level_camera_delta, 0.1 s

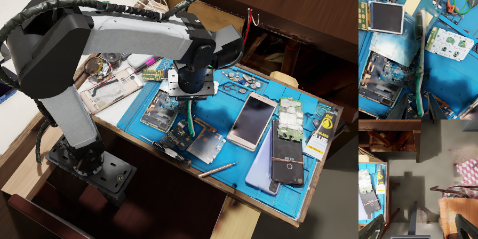R 495 401 178, 24 87 43, 88 0 -48, 93. L 23 651 406, -2 99 17, 100 1 4, 29. Camera 709, 0 88 47, 100 0 0

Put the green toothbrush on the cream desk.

R500500500 L501505500500500499501
